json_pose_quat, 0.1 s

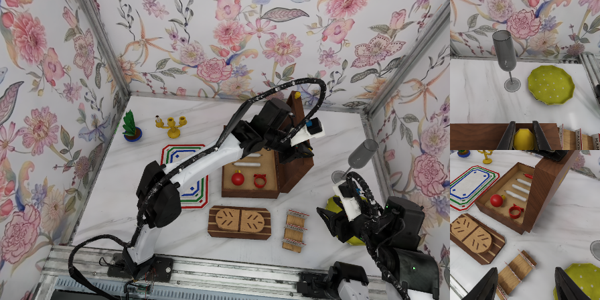R 170 -231 241, 67 46 -58, 57 -82 1, 56. L 318 -178 279, 6 -89 -45, -100 -7 0, 17. Camera -101 41 899, 54 4 -84, 9 -100 2
{"right": {"position": [0.170, -0.231, 0.241], "rotation": [0.135, -0.848, -0.269, -0.437], "gripper": 0.056}, "left": {"position": [0.318, -0.178, 0.279], "rotation": [0.358, 0.623, -0.582, 0.382], "gripper": 0.017}}

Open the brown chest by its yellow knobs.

{"left": {"position": [0.319, -0.192, 0.282], "rotation": [0.365, 0.611, -0.582, 0.395], "gripper": 0.013}}
